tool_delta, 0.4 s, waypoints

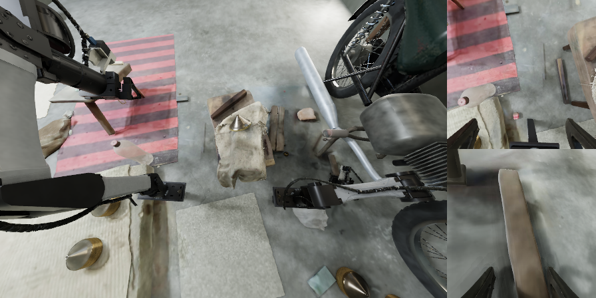R 737 861 173, 37 63 68, 93 -25 -27, 57. L -338 301 329, 0 88 47, 100 1 -3, 93. Camera 884, -2 92 40, 100 3 0

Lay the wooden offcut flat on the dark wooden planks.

R500506501499500499492
